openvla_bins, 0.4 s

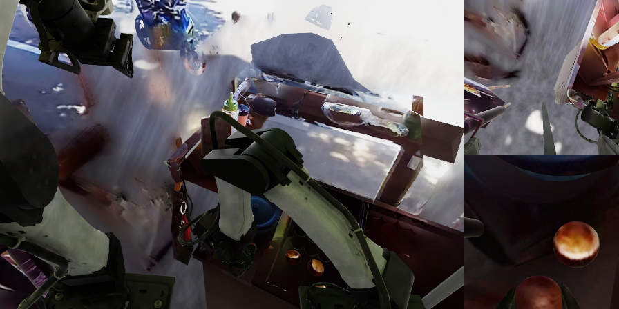R 13 290 829, 9 38 92, 95 24 -19, 33. L -230 -151 508, 3 32 95, 99 8 -6, 92. Camera 548, 3 -73 -69

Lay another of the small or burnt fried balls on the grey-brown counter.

130 129 127 127 130 126 88 128 128 128 128 128 128 255
